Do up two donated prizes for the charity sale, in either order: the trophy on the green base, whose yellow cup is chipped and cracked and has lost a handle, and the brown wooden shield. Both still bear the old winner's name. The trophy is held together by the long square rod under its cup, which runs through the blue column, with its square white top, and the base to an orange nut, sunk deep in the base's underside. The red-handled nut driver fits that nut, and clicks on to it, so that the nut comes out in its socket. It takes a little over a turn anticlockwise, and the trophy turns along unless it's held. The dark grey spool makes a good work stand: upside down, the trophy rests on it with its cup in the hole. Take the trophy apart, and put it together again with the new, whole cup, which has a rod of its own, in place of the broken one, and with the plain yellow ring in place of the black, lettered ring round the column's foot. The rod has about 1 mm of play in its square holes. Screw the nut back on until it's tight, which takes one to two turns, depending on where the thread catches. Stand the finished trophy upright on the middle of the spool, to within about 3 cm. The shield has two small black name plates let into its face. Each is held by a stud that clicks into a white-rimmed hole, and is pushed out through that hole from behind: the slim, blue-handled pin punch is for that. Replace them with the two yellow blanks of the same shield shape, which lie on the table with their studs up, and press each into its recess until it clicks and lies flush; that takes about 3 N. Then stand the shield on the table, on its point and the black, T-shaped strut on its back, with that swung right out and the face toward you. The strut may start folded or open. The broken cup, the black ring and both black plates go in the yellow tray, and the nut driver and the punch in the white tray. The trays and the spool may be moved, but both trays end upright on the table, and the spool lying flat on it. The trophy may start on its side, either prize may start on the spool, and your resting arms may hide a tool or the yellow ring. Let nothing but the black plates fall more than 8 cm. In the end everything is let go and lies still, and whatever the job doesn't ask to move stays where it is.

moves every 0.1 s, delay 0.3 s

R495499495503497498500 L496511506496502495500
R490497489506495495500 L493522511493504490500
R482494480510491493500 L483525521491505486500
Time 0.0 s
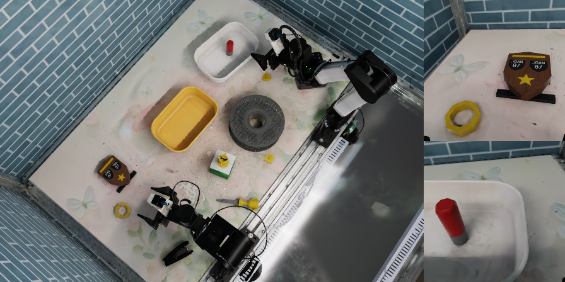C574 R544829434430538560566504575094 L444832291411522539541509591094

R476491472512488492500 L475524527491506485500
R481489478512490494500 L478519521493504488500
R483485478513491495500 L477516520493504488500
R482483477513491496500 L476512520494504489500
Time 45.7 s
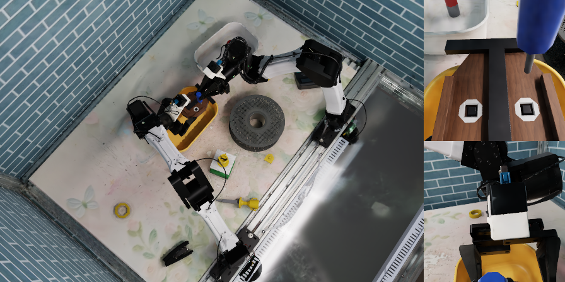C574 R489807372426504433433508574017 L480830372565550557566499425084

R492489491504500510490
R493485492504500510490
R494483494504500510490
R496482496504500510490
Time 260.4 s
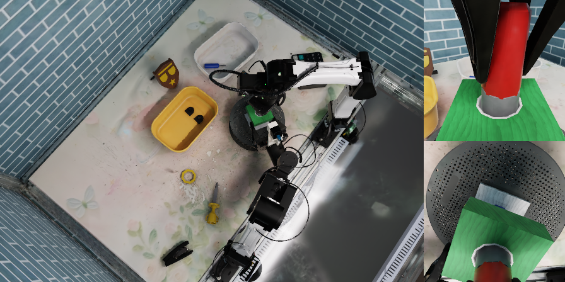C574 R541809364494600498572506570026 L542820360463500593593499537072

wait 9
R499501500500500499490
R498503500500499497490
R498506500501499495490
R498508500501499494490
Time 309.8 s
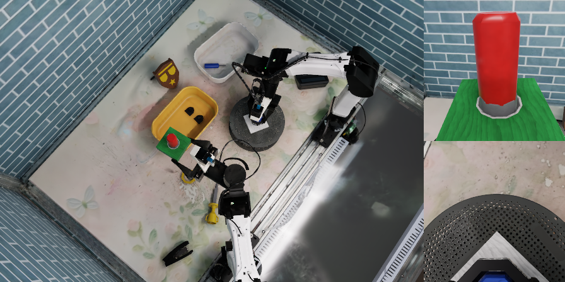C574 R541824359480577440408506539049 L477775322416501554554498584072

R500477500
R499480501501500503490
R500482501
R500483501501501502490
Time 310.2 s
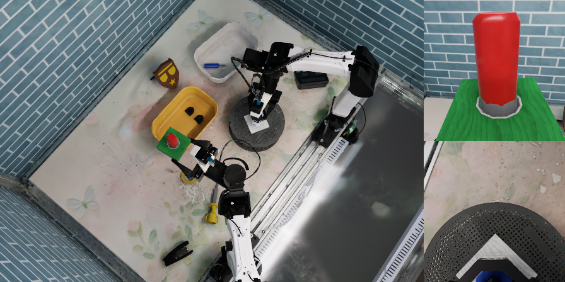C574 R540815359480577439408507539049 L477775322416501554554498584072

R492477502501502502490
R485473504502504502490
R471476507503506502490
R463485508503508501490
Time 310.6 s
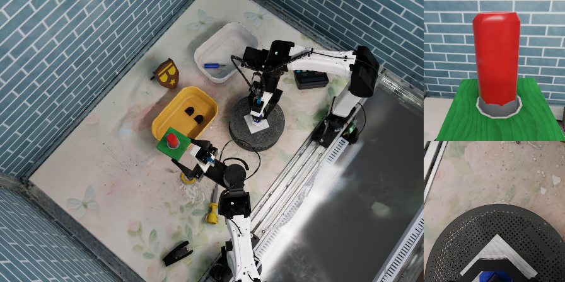C574 R540813359480577439408507539049 L477775322416501554554498584072

R460492508503508499490
R456497509504508500490
R452497510505508502490
R449499509505509503490
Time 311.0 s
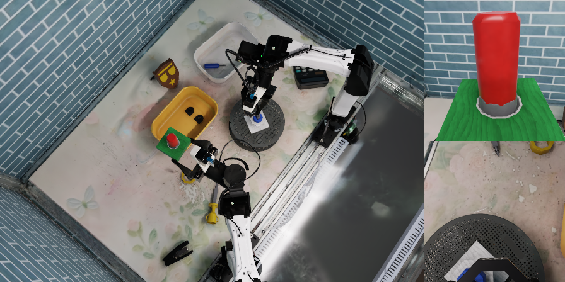C574 R532807361476577441410505543049 L477775322416501554554498584072

R459499508505507503490
R459501507505508504490
R456502506504508504490
R449504506504508505490
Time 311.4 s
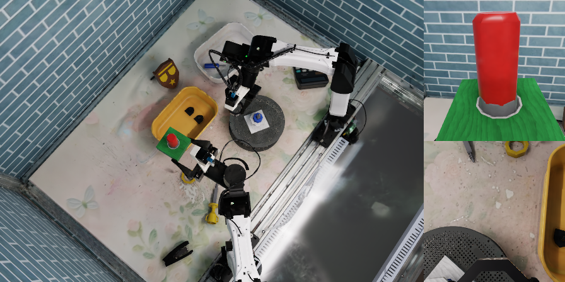C574 R519809362474578443413507549049 L477775322416501554554498584072

R458502506504507505490
R459504505504507505490
R457504504504508506490
R448505503504508507490
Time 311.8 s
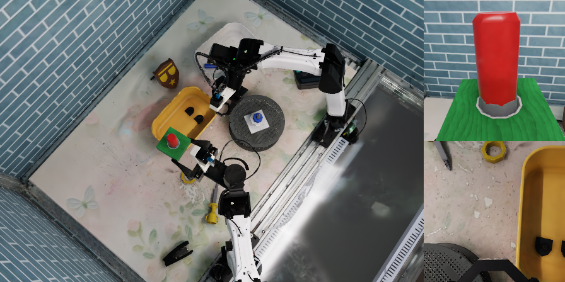C574 R506813362470578445416507554049 L477775322416501554554498584072

R457504503504507506490
R458507502504507506490
R457507501503507507490
R450509500503508508490
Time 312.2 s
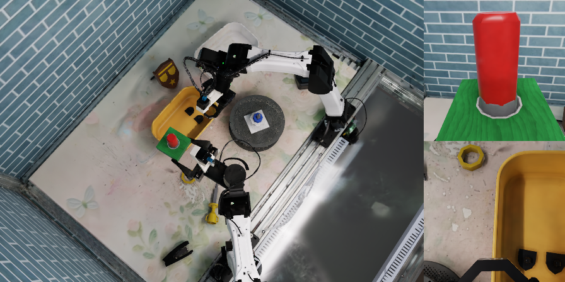C574 R496817362467578447419506559049 L477775322416501554554498584072

R448515498503507507490
R450519497503507507490
R455516497503507507490
R459517497503507507490
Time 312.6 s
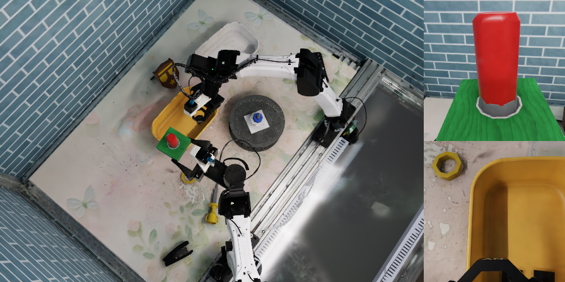C574 R486824360464578448422506562049 L477775322416501554554498584072

R459516497503506508490
R466507499503505509490
R472508501503504508490
R477508502503504508490
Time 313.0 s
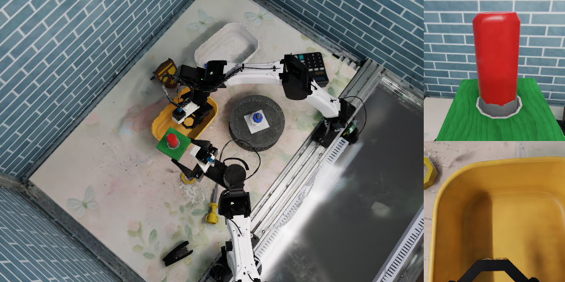C574 R478834358463578449425507565049 L477775322416501554554498584072

R480505503503503507490
R485512503503503505490
R488515502503502504490
R489513502503502504490
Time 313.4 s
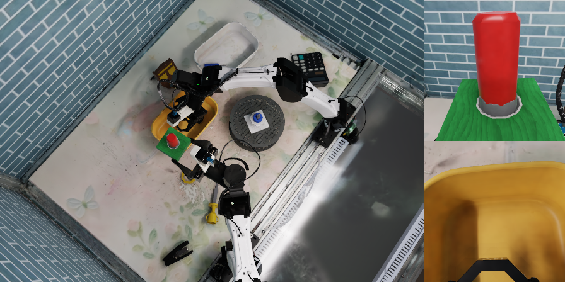C574 R474838357460577450426505567049 L477775322416501554554498584072

R489512502503502505490
R488509502503502505490
R488508502503502505490
R487506502503502505490
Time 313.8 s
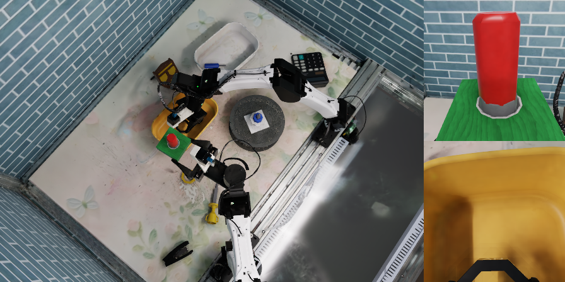C574 R474843357460577450426506567049 L477775322416501554554498584072

R488505502503502504490
R489507502503502504490
R490508502503502504490
R490506502503501504490
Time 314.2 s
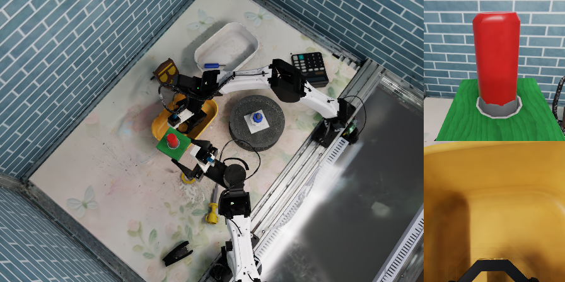C574 R474846357460577450426505567049 L477775322416501554554498584072

R489503502503501504490
R489500502503501504490
R488498502503501505490
R488497502503501505490
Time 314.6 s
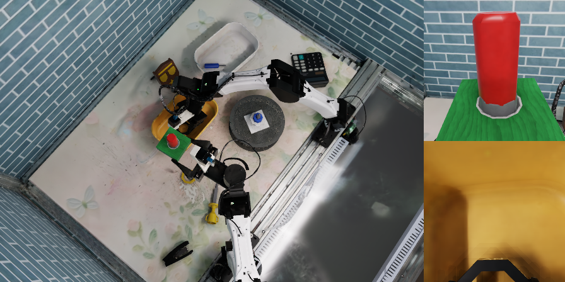C574 R474848357460577450426506567049 L477775322416501554554498584072

R488497502504501505490
R489497502503501504490
R491497502502501504490
R493496502501501503490
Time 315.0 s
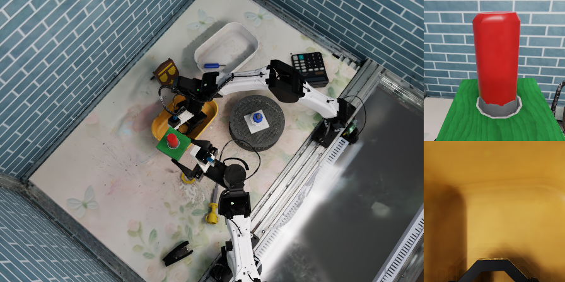C574 R473849357459577450426505567049 L477775322416501554554498584072

R495495502
R498496501
R499497501
R500497500
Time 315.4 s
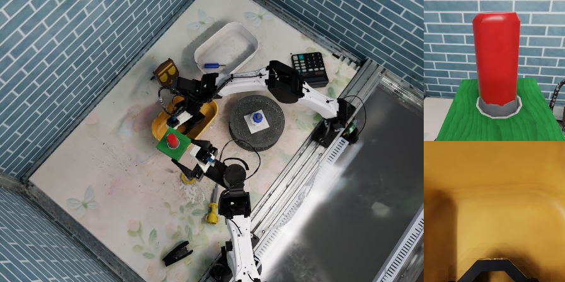C574 R471849357457577452427501568049 L477775322416501554554498584072

R500498500
R500497500
R500498500
R500498500
hold
R500498500
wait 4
R501499500500500500514
R501499500500500500514
R501499500500500500513
